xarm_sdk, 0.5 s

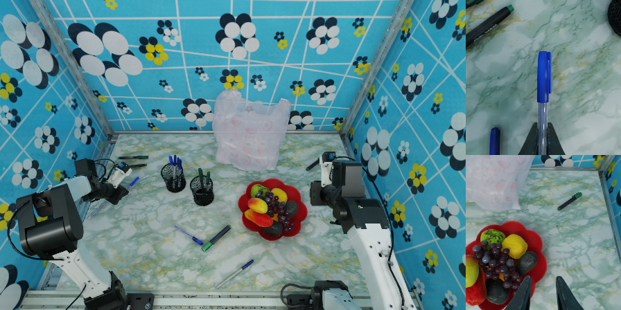R 287 -302 241, 69 1 -72, 1 -100 0, 25. L 387 392 41, 46 -24 -86, -50 -86 -2, 7. Camera -112 -46 885, 63 1 -77, 1 -100 -1
right.set_servo_cartesian([286.7, -302.0, 240.6, -179.8, -43.9, 0.5])
right.set_gripper_position(225)
left.set_servo_cartesian([387.2, 392.5, 40.5, -178.6, -31.1, -30.9])
left.set_gripper_position(63)

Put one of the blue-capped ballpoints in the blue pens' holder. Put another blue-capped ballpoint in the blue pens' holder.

right.set_servo_cartesian([286.6, -301.9, 240.7, -179.8, -43.9, 0.5])
right.set_gripper_position(231)
left.set_servo_cartesian([380.7, 390.2, 15.5, -180.5, -29.8, -29.9])
left.set_gripper_position(236)
